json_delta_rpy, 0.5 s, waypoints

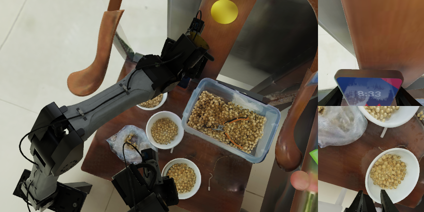R 146 -100 77, 32 -12 -94, 50 -82 27, 27. L 519 -42 134, 69 -8 -71, -11 -99 0, 77. Camera 165 -81 871, 23 8 -97, 34 -94 0

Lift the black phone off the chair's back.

{"right": {"position": {"x": -1.8, "y": 3.1, "z": 19.7}, "rotation": {"roll": 1.0, "pitch": -0.5, "yaw": -0.7}, "grip": 0.29}, "left": {"position": {"x": 7.2, "y": 9.6, "z": 49.0}, "rotation": {"roll": -1.4, "pitch": -5.9, "yaw": 0.5}, "grip": 0.72}}
